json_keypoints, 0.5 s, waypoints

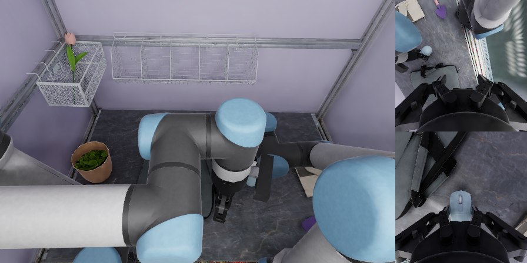R 377 -134 56, -1 0 -100, 57 -82 0, 52. L 140 1 320, 0 -2 -100, -96 28 -1, 85. Camera -101 80 862, 64 -2 -77, 0 -100 3
{"right": {"points": [377.4, -134.5, 176.3, 356.0, -104.5, 56.4, 397.3, -164.0, 56.1]}, "left": {"points": [140.0, 3.3, 439.9, 89.9, 15.6, 319.6, 190.6, -13.9, 320.3]}}

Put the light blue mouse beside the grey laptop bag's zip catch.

{"right": {"points": [390.7, -130.9, 180.3, 382.1, -116.5, 60.4, 397.9, -144.8, 60.3]}}
